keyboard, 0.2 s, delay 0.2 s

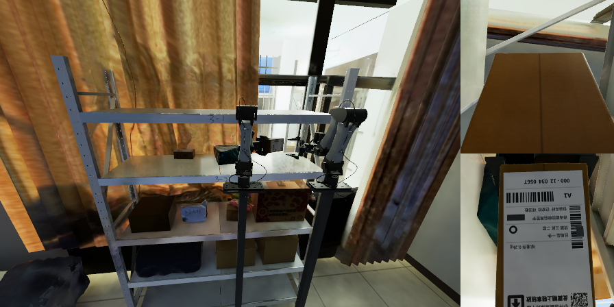R 375 291 988, -95 3 30, 1 -99 13, 92. L 261 285 1005, 92 5 38, 0 -99 13, 78. Camera 449, 0 33 95, 100 -1 0

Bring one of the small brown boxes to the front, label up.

R> w1 L> x8
